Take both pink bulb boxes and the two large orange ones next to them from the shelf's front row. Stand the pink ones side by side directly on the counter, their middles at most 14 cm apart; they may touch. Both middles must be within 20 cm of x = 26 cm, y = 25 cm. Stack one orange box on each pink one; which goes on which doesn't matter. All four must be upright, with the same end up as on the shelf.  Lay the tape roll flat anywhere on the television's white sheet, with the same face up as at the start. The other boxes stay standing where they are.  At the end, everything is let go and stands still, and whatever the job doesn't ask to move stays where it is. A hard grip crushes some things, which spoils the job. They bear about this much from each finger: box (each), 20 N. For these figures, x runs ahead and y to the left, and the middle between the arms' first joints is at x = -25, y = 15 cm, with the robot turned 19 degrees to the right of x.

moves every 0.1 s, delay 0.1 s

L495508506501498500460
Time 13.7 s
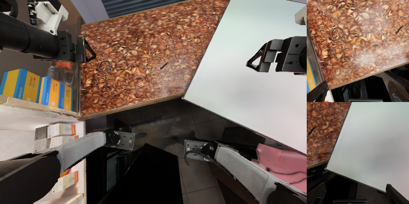C573 R576563296506589546599500486093 L435562312505588547599501489093

L490515511502497500460
L485525518504495500460
L481526522506494500478
L482521524509495501487
L481519527510495501500
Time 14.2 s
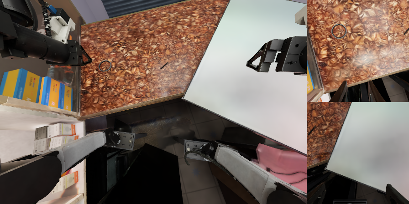C573 R576563296506589546599500486093 L431573316502589546600500494033

L481519529511495501500
L479521529511494501500
L484513524510496501500
L484514526510495501500
L482517528510495501500
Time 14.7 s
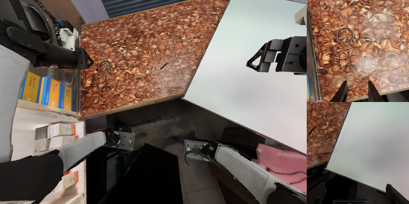C573 R576563296506589546599500486093 L424583324498585552600502501033

L479526530509493500500
L483521525507494500500
L483520526508494500500
L481519528509494500500
L477526530509493500500
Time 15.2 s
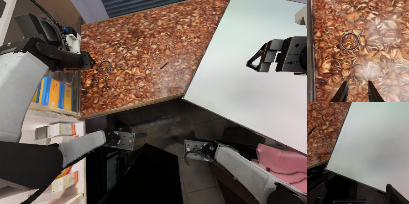C573 R576563296506589546599500486093 L418593331494582558600502507033

L481521524507494500500
L482520525507494500500
L481519527508494501500
L478526529508493501500
L482523522506494500500
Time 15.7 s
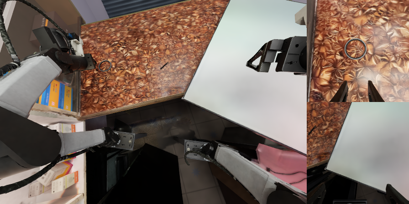C573 R576563296506589546599500486093 L411604340490578561599502514033

L482522521507494500500
L480520524508494501500
L480523524507494501500
L481526522506495500500
L483522519505496500500
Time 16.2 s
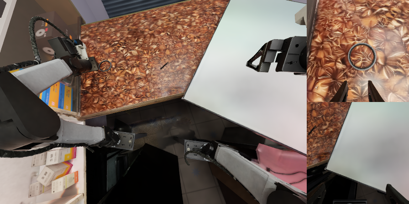C573 R576563296506589546599500486093 L405616347486576563598501520033

L485517517506496500500
L489511514505497500500
L491509512504498500500
L492509509503498500500
L492510508502498500500
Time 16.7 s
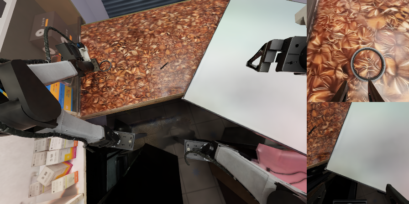C573 R576563296506589546599500486093 L401623351484574566597501523033

L493509507
L494507507
L494507507
L493507507
L493506507
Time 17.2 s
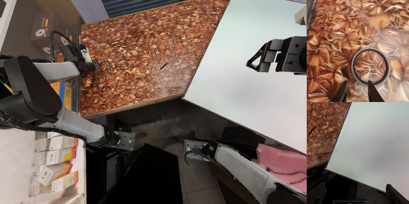C573 R576563296506589546599500486093 L400627353484574565597501523033

L494503506
L495500506503499500500
L496498506503499500500
L496498505
L496500503
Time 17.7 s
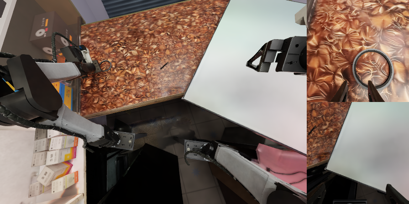C573 R576563296506589546599500486093 L399628354483573566597501524033

L497501503
L497501502
L498500502
L499498502
L499498502
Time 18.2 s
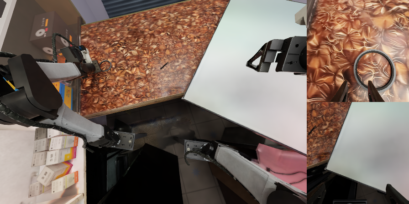C573 R576563296506589546599500486093 L398629354483573566597501525033

L500498502
L500498502
L500498501
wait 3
L499507503
L496515505
L495520506
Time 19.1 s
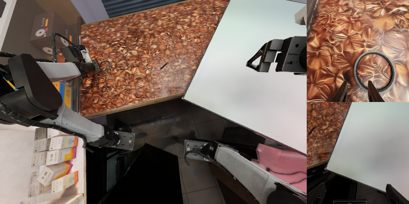C573 R576563296506589546599500486093 L398629355482572567597501525033

L495520506
L497513506
L498507507
L499504506
L499505505
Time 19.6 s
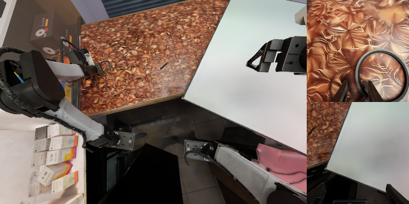C573 R576563296506589546599500486093 L396637356482573566597500526033

L500507504
L500508503
L500505502501501500495
L501505500500501500495
L502505499499501500492
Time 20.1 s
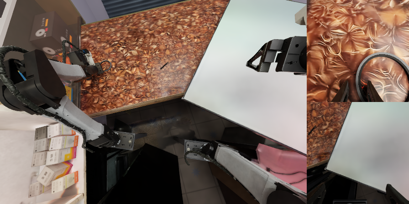C573 R576563296506589546599500486093 L396638358482572567597501526029

L502505498498501500492
L502505498498501500492
L503505498498501500492
L502505497498501499492
L502505497498500499493
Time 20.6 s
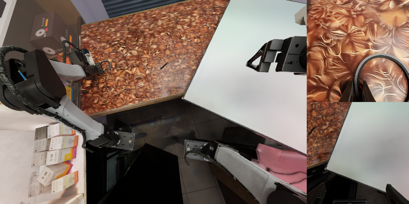C573 R576563296506589546599500486093 L396638358482571568597500525015

L502505497498500500494
L501505497498500500495
L501505496498500500495
L501505496498500500495
L501505496498500500495
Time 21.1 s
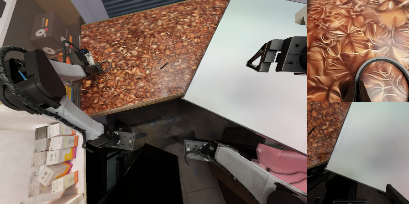C573 R576563296506589546599500486093 L396638358482571568597500525008

L501504496498500500495
L503495496498500499506
L505486496
L515476493498503500500
L524467489498505500500
L536465489501508500500
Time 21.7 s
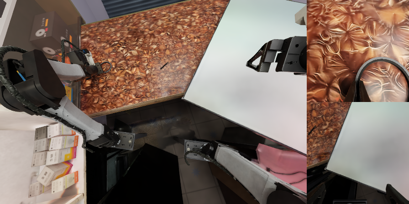C573 R576563296506589546599500486093 L397637356484574565597500524007

L542466491504510501500
L543471492505510501500
L544474492505511501500
L543473493506511501500
L544470494507511501500
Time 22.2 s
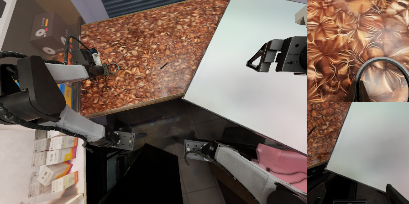C573 R576563296506589546599500486093 L414633350492577564599500512007

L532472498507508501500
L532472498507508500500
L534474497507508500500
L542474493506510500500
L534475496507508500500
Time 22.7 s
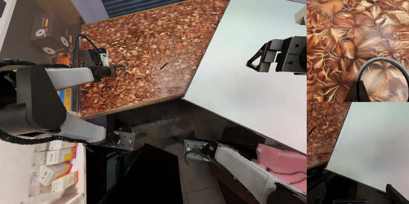C573 R576563296506589546599500486093 L428630347500576565600500500007

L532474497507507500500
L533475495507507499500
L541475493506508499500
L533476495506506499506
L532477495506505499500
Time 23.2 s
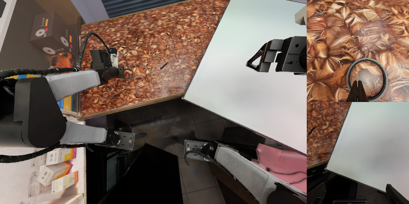C573 R576563296506589546599500486093 L442627343508576565599501487003

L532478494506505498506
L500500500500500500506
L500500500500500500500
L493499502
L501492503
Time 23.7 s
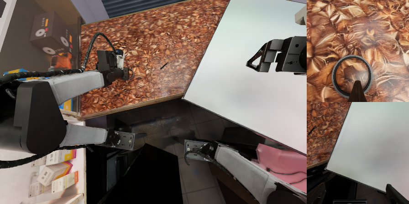C573 R576563296506589546599500486093 L449627341512577562598501481000

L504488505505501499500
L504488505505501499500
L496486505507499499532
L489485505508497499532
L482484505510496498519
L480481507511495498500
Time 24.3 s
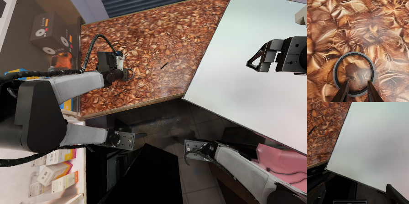C573 R576563296506589546599500486093 L447629339510579561599501483031

L482478509512496498500
L490477510512498498500
L493479510511499498500
L493481509510499498500
L491482508510499499500
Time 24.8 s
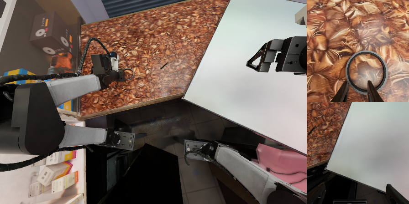C573 R576563296506589546599500486093 L441629339507576565599501489031

L492483508510499499500
L492484507509499499500
L493484508509500499500
L495483508509500499500
L498484508508501499500
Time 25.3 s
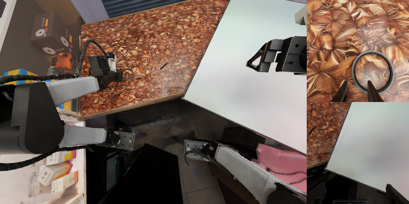C573 R576563296506589546599500486093 L438629339506575566600501491031

L500484507508501499500
L500484507507501499500
L499484507507500499500
L499484507507500499500
L499485506506500499500
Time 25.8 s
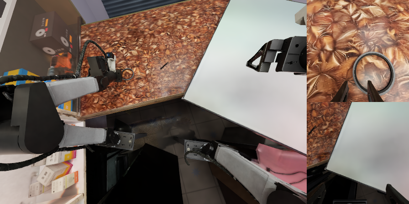C573 R576563296506589546599500486093 L438628340506573568600501490031

L500489505505500499500
L500494502
hold
hold
hold
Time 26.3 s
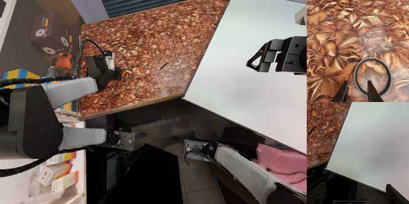C573 R576563296506589546599500486093 L438625341507569572600501490031

hold
L499508500499500500500
L498516500498500500500
L497524500497500501500
L497531500495500501500
L498530499495500501500
L498525500496500501500
L498519502
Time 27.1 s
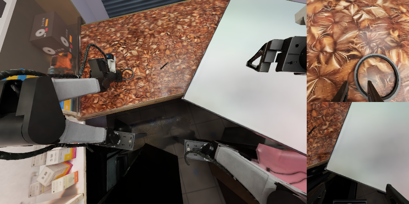C573 R576563296506589546599500486093 L437632341506571570600500491031

L498517502
L499517502
L499517501
L499517501
L499517500
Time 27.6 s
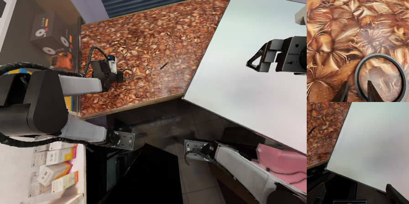C573 R576563296506589546599500486093 L437635342506571570600500491031

L499514499498500501495
L500512499498500501495
L499510498498500501492
L499510498498500501492
L500511497497500501492
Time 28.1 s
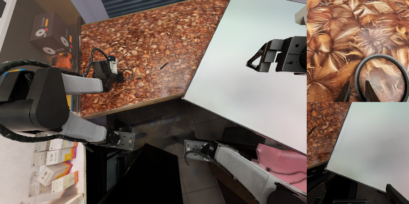C573 R576563296506589546599500486093 L437636343506571570600500491025

L500511497497500501492
L500510497497500501492
L500505499498500501493
L500505498498500501495
L499505497498500500495
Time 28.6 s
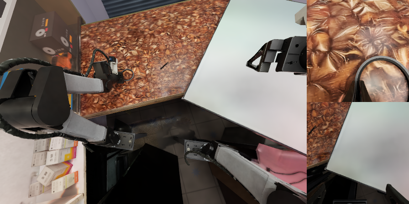C573 R576563296506589546599500486093 L437638343506571570600500491008

L500504497498500500495
L500504497497500500495
L501504497497500500495
L502495496498500500506
L503485496
L514474493498503500500
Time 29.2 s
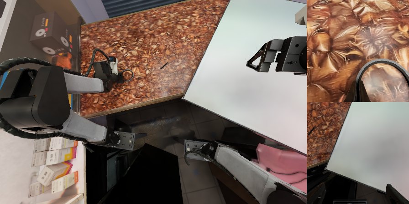C573 R576563296506589546599500486093 L436638343506571570600501491007

L525464491499506500500
L537462494502508500500
L542463497504509499500
L543468497504508499500
L529474500504505498500
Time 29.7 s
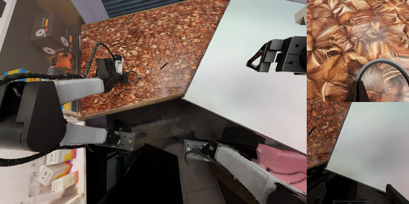C573 R576563296506589546599500486093 L448632337512576564598501480007

L529472501506504498500
L533470502507505498500
L541466501508507497500
L536467504508505497500
L534467504508504496500
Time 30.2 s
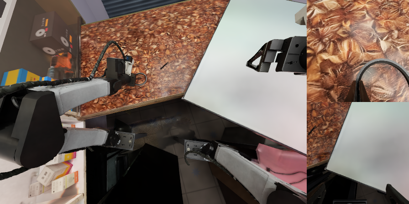C573 R576563296506589546599500486093 L462630332519577561595501468007

L535467503507504497500
L542465501507506496500
L535466503507505496500
L535467503507504495500
L537468501507505496500
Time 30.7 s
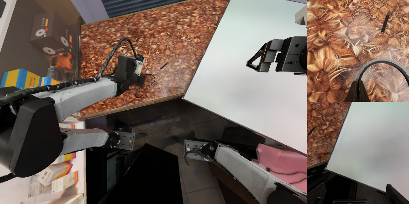C573 R576563296506589546599500486093 L475626330525577558591502459007

L544467499507506495500
L537469501507505495500
L536471502506504495500
L538474500505505496500
L545475498505507496500
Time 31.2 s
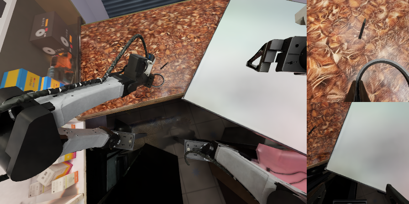C573 R576563296506589546599500486093 L488622327531576557587502450007

L538478500504505495500
L536481499504504496500
L539482498503505496500
L547480496504507495500
L539480498504505495500
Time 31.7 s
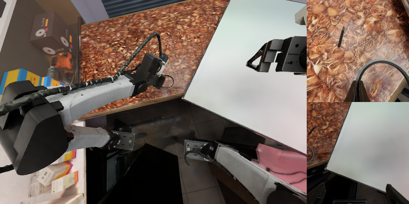C573 R576563296506589546599500486093 L502619324537576553581502441007

L538481499504505495500
L541482498503505495500
L548483497503507495500
L541483497503506494500
L540483497503506494500
